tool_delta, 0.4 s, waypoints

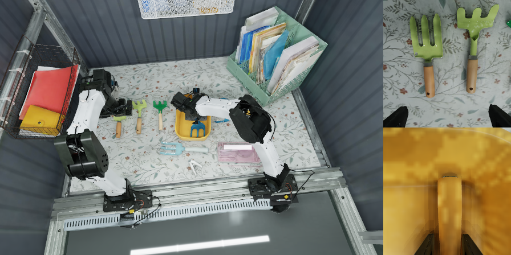R 17 902 542, 16 86 48, 99 -13 -10, 30. L -331 786 476, -2 98 21, 100 0 8, 90. Camera 922, -2 89 46, 100 2 0

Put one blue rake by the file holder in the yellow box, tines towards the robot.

R527501444501500501499 L501500497500501500500
